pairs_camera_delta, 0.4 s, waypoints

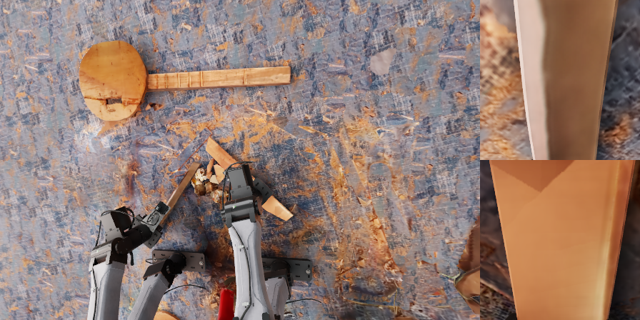R 56 104 801, 22 -5 98, 67 -72 -18, 49. L -291 226 887, 18 -5 98, 80 59 -12, 28. Camera 803, -19 11 -98

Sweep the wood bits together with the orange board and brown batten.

R: position x=+4 y=-2 z=+3 rotation rx=+1.0 ry=+1.0 rz=-1.1 grip=-1 | L: position x=-8 y=-7 z=-1 rotation rx=+0.6 ry=-1.4 rz=-1.5 grip=-2
